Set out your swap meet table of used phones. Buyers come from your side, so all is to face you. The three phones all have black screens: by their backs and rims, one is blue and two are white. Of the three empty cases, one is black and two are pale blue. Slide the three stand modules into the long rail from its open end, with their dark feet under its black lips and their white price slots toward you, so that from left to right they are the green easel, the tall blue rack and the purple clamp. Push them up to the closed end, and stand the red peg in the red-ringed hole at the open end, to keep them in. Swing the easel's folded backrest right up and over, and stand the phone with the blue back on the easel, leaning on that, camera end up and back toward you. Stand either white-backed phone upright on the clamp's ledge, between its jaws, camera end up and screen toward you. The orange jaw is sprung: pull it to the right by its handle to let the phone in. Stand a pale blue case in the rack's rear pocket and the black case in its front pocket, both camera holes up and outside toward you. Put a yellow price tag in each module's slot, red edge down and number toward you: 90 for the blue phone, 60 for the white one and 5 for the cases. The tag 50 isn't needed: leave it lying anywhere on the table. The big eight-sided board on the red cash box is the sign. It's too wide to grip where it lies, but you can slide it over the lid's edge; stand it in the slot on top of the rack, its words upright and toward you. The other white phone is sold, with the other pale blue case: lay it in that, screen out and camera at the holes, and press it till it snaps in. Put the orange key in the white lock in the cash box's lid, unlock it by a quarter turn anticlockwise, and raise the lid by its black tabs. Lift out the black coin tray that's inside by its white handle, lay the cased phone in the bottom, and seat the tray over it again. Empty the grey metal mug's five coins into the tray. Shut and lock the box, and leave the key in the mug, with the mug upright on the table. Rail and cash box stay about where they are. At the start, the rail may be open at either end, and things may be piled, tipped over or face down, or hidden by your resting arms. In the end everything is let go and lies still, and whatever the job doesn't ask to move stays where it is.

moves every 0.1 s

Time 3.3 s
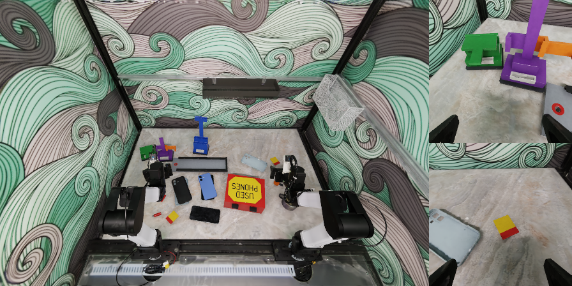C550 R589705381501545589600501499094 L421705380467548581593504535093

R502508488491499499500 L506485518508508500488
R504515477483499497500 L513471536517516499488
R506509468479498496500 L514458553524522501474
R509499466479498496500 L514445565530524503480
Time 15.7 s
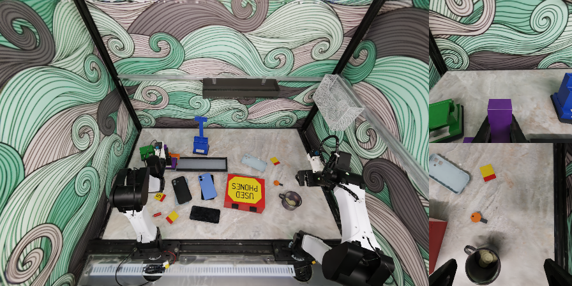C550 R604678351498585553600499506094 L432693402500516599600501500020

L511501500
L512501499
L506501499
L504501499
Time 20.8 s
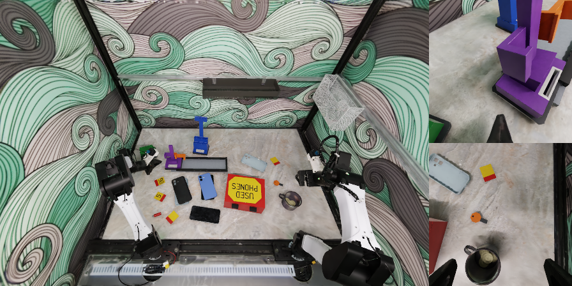C550 R604678351498585553600499506094 L422716395569549554559505419000

L505507496499502492500
L505505495499502492500
L506506493498502492500
L506506493498502492500
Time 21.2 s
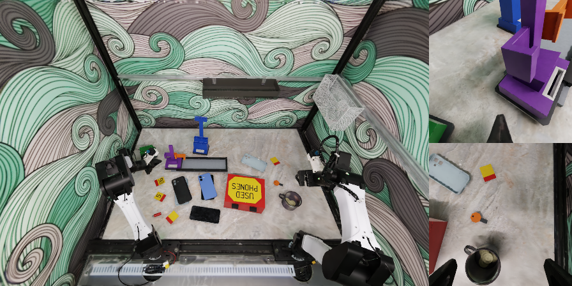C550 R604678351498585553600499506094 L421716396569548554559506419000

L506506493498502492500
L506506493497502493500
L505504494498501495500
L504501496498501497500
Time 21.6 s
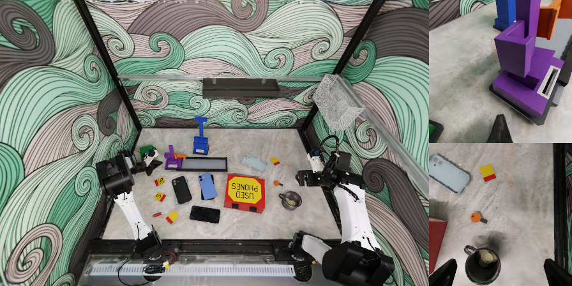C550 R604678351498585553600499506094 L423718394572545552558502419000

L502499498
hold
hold
hold
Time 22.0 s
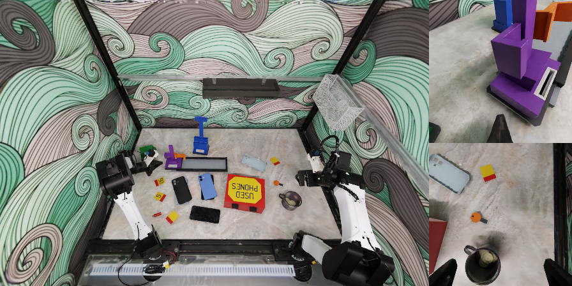C550 R604678351498585553600499506094 L423718394573544552558501418000

hold
hold
L507498505502499501500
L514496509504498502500
L521497508503498501500
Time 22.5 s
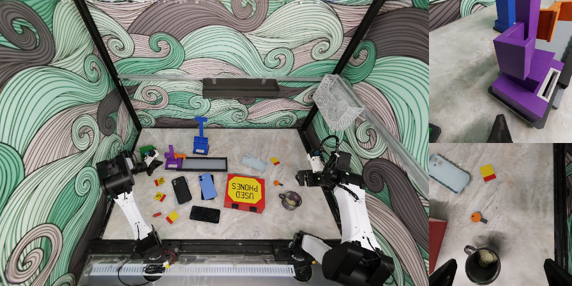C550 R604678351498585553600499506094 L424719394573544553558501419000

L526495506502499501500
L525489507503498503500
L524487506504498503500
L525488505503497504500
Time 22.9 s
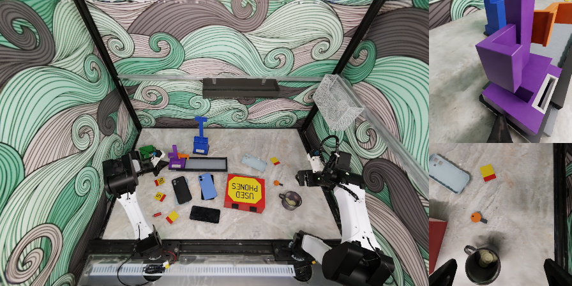C550 R604678351498585553600499506094 L433719395574542552558500418000

L525489505503497504500
L526491505502496504500
L526491506503496503500
L527490507503496503500
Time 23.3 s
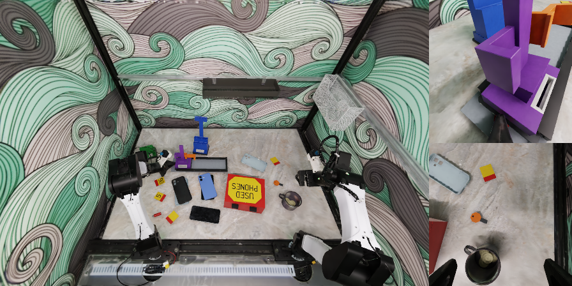C550 R604678351498585553600499506094 L443719394575542552557499418000

L527490507503496504500
L528490507503495504500
L529490506503495503500
L529491506503495503500
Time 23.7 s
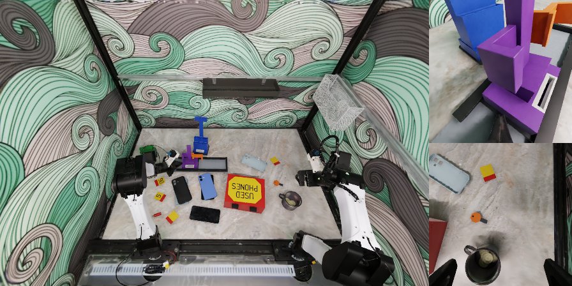C550 R604678351498585553600499506094 L452719395574543552558500418000

L529491505503495502500
L536491500501497501500
L543492496
L548493492
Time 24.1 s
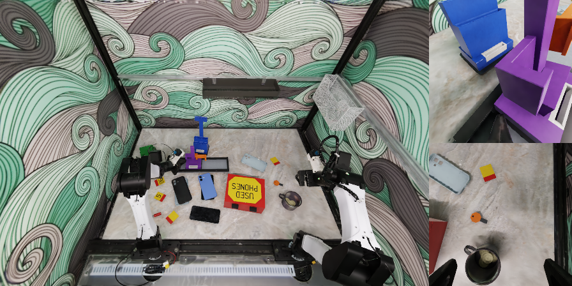C550 R604678351498585553600499506094 L460718397571544555560503420000

L549495491498501497500
L538496496
L528496501500495500500
L526497502501494501500
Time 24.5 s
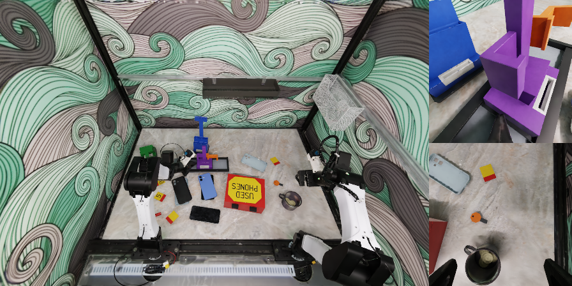C550 R604678351498585553600499506094 L474718394575543550556499417000

L528497502501494501500
L529497502502495501500
L528497502502495501500
L518498503503495501500
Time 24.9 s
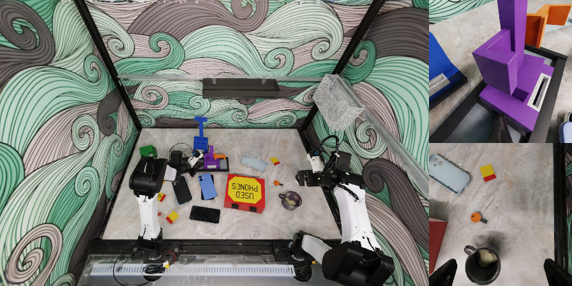C550 R604678351498585553600499506094 L484718392575544549556498417000

L514498505503495501500
L512498506503494501500
L513498506503495501500
L514498505504496501500
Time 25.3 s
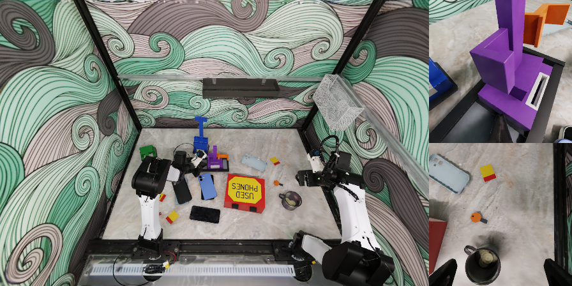C550 R604678351498585553600499506094 L489718392575545549556497417000

L512498506504496500500
L510498506503496500500
L510498506503496501500
L510498505503496501500
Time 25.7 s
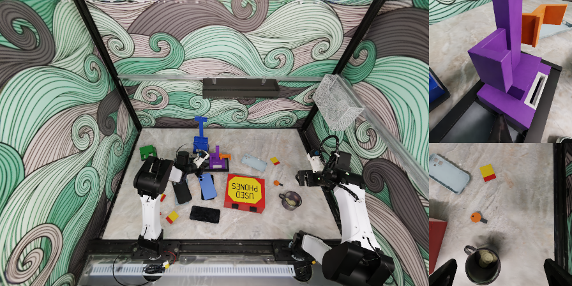C550 R604678351498585553600499506094 L492718392575544549556498417000

L510498505503497501500
L507498506503497501500
L504498506503496501500
L502498506503496501500
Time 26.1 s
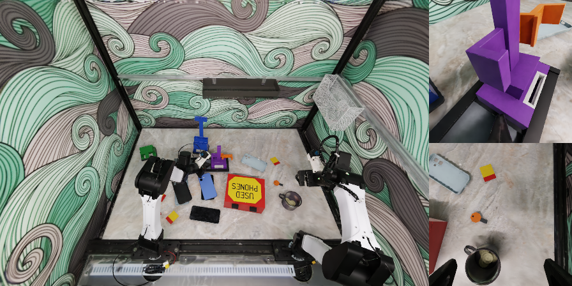C550 R604678351498585553600499506094 L494718392575544549555498417000

L502498506503496501500
L502498506503496501500
L501498506503496501500
L501498506502496500500
L501498504502498500500
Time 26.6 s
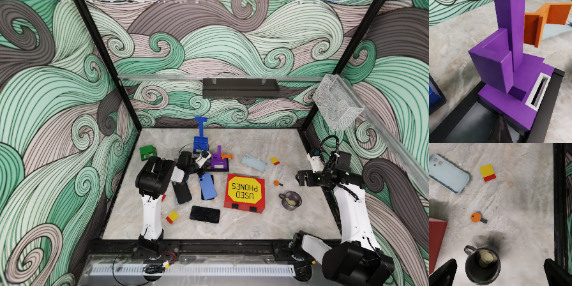C550 R604678351498585553600499506094 L494718393573545551558499418000

L500498503
L500498501
L501498501
hold
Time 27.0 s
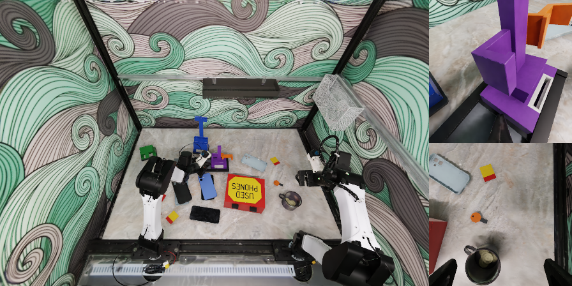C550 R604678351498585553600499506094 L494718393573544552558500419000

L501498500
L484493503501498500500
L468488507502495501500
L460470524507482501514
L458451539513471502509
L465427549521461497518
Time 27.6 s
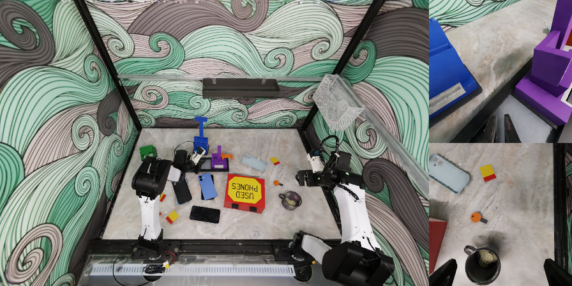C550 R604678351498585553600499506094 L484714400562543566571505430012

L468411556527454492510
L472410555528454486519
L472410554528455481513
L476418547525463480514
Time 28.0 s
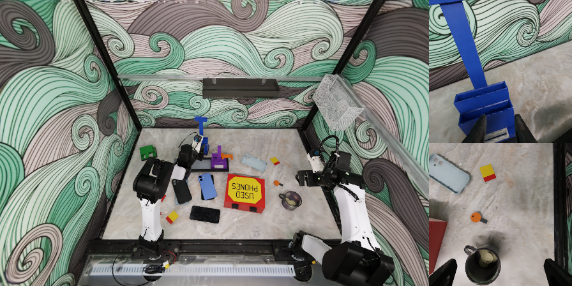C550 R604678351498585553600499506094 L481693415534519592593510464035

L479434540521470481508
L486460527514481486508
L493476519508489491500
L495484510505494495500
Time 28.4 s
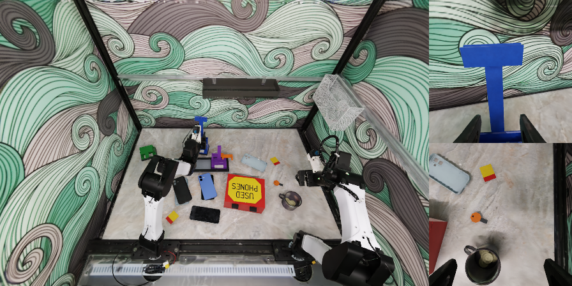C550 R604678351498585553600499506094 L480682424518504598598502482044

L495485506504496497500
L494488503503497498500
L494489503503497498500
L494489503503498498500
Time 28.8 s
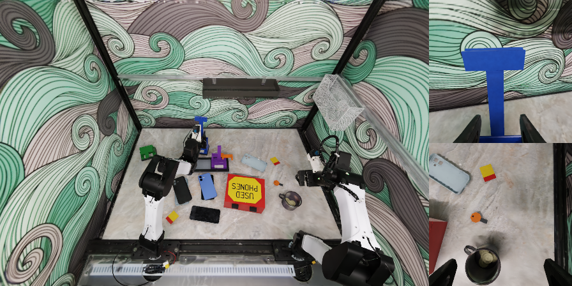C550 R604678351498585553600499506094 L480681424517503599599501483044

L495489503503498498500
L495490503503498499500
L496492502
L497495501
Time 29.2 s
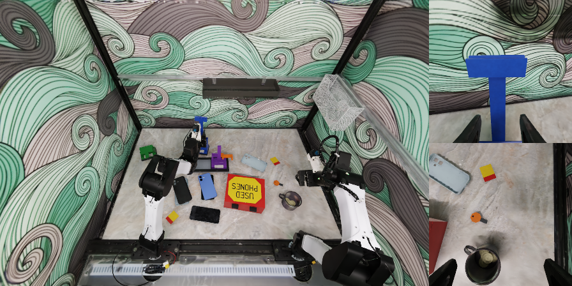C550 R604678351498585553600499506094 L479679425516500599599500484044

L498498500
hold
hold
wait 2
L499504508
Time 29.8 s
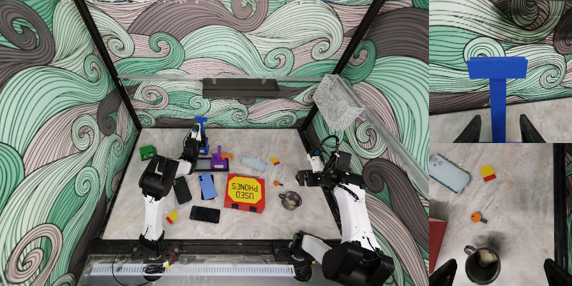C550 R604678351498585553600499506094 L479678425515500599599500485044

L498507515499500500500
L499510519498500501500
L498514514497500501500
L499516512496500502500
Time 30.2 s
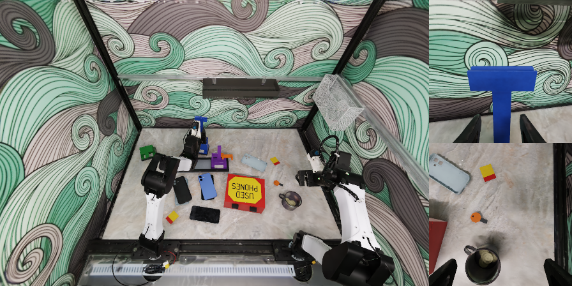C550 R604678351498585553600499506094 L479677430514497599599500486044

L501517511495501502500
L502516512496501502500
L501517511495501502500
L501517508495501502500
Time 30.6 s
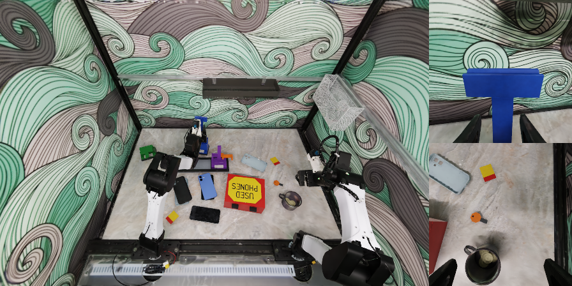C550 R604678351498585553600499506094 L479678433514497599599499486044

L501516508495501502500
L502514509496501501500
L502513510497501501500
L501514507496501501500
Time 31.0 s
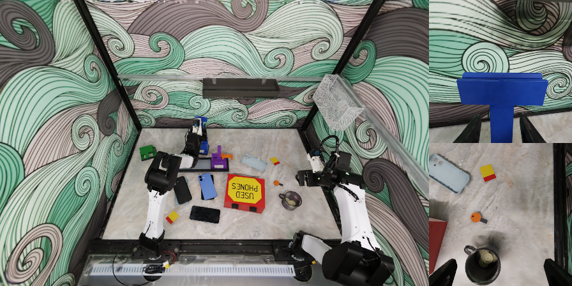C550 R604678351498585553600499506094 L480678435513496599599499486044

L500515504496501502500
L500515502495502502500
L500514502496502502500
L500514502496502502500
L501514501496501501500
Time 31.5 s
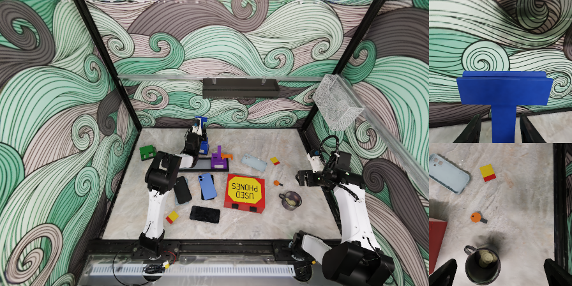C550 R604678351498585553600499506094 L479679436514497599599499486044

L501513501496501501500
L501509501497501501500
L501505500
hold
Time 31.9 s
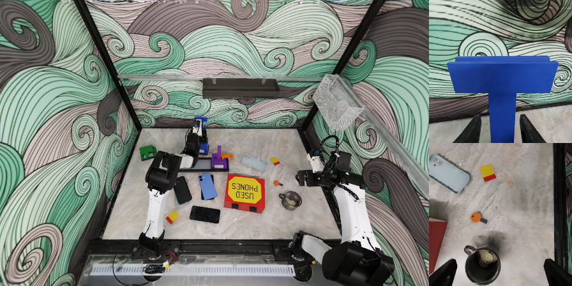C550 R604678351498585553600499506094 L480682436515500599599500485044

hold
hold
L500499500500500500460
L500499500500500500460
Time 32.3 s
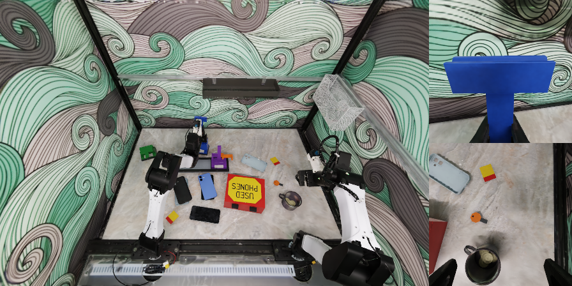C550 R604678351498585553600499506094 L480682436515500599599500485022

L500499500500500500478
L499499500500499500479
L498499500500499500479
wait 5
L499493500498499500490
L499487500496499501490
L498472498498500501490
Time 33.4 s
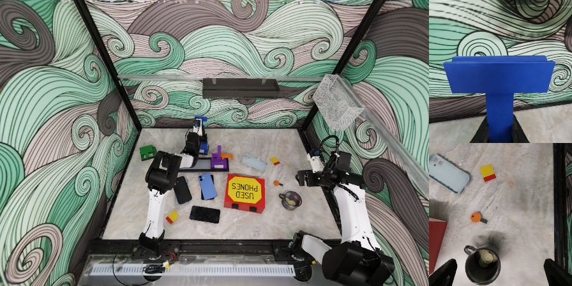C550 R604678351498585553600499506094 L480682436515502599599500485022

L496456496
L485445487503499500490
L474433480508498498490
L478434482512499497490
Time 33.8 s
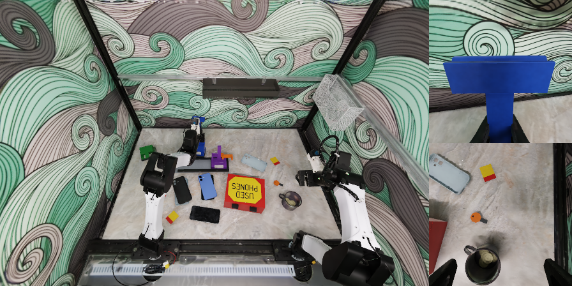C550 R604678351498585553600499506094 L475681434512513598599502488022

L475428479515499496490
L476428475516500496490
L485434477516502497490
L486431479517502497490
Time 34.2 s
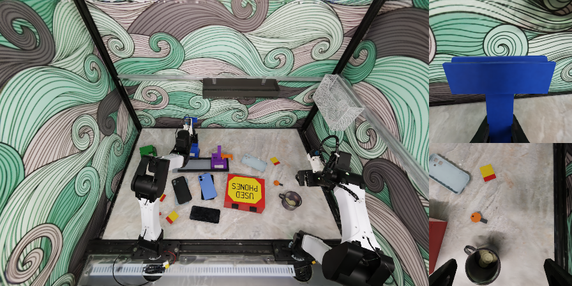C550 R604678351498585553600499506094 L466678429508514599600502491022

L480431478518501497490
L473434471518500497490
L479435476519500497490
L480434478520500497490
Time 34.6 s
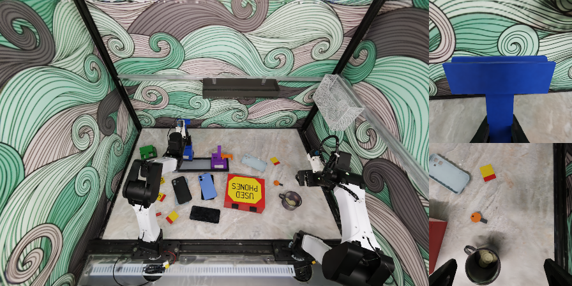C550 R604678351498585553600499506094 L456677424505516599600501495022

L480437477521501497490
L474441471520501498490
L475441472521501498490
L471443474522499498490
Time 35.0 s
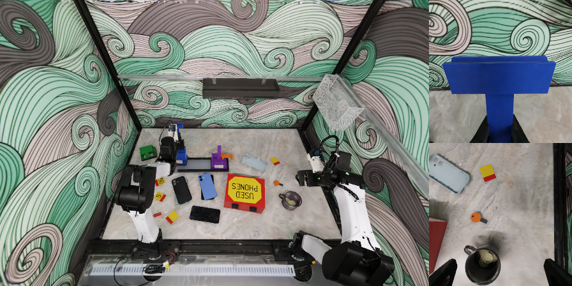C550 R604678351498585553600499506094 L447679417502517598600501498022

L474445475523500499490
L484445479522501500490
L487450481520502500490
L489454483519502501490
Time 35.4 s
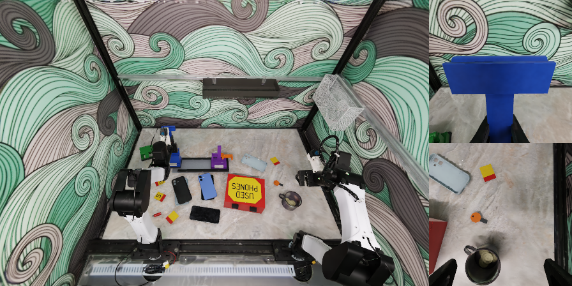C550 R604678351498585553600499506094 L438678411499514599600500501022

L490457484519502501490
L490459485518501501490
L493461487516501502490
L495463488515501502490
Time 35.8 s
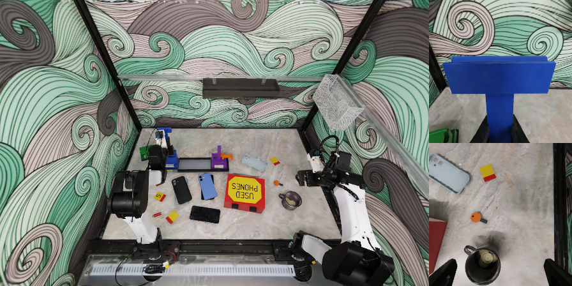C550 R604678351498585553600499506094 L434678409498511599600499502022

L495464488514501502490
L498464490514502502490
L500462491514502502490
L501459493515502502490
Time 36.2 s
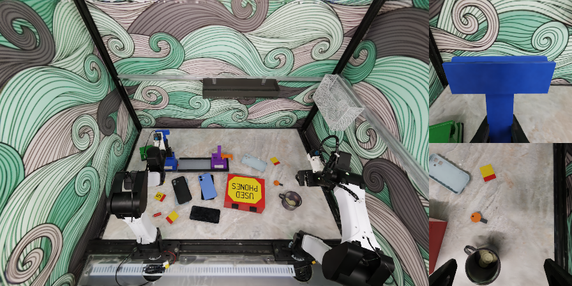C550 R604678351498585553600499506094 L432681407497512599600499504022

L500461492515502502490
L499461492515502502490
L500461493515502503490
L502461493514502503490
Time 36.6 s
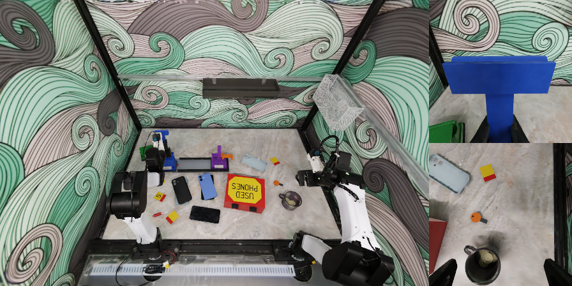C550 R604678351498585553600499506094 L431681407497512599600498504022

L503461494514502503490
L503461494514502503490
L504461494514502503490
L503462495514502502490
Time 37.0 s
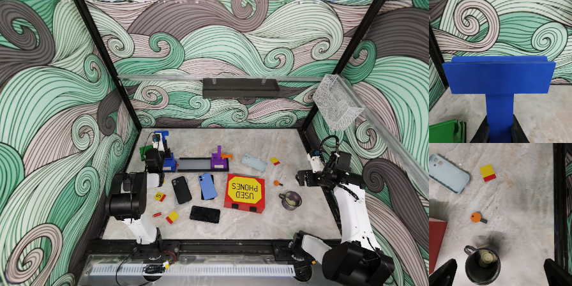C550 R604678351498585553600499506094 L431680405497511599600500503022

L503463498513501501490
L502468500512501501490
L502476500510501500490
L501485501507501500490
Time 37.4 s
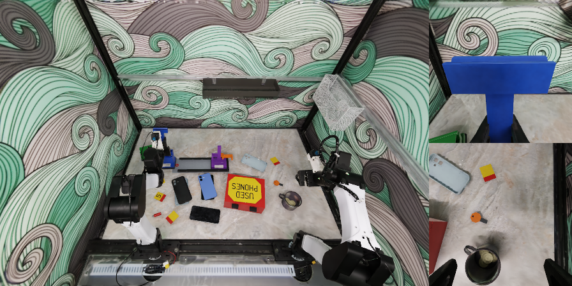C550 R604678351498585553600499506094 L431673405498502600600500502022

L501491501504500500490
L500496501
hold
hold
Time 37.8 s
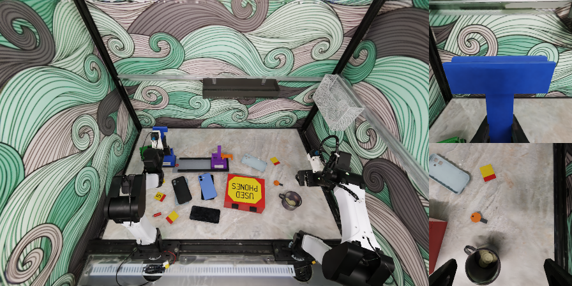C550 R604678351498585553600499506094 L432671405499499600600501501022

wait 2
L502506501
L504512502500500500490
L503512502
L502519501
L502524501496500500490
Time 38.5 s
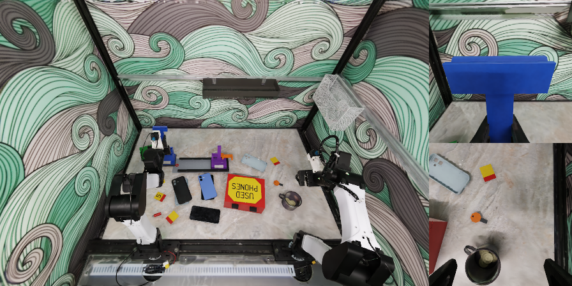C550 R604678351498585553600499506094 L432670405498496600600501502022

L502526500496500500490
L503526500495500500490
L503526500495500500490
L503526500494500500490
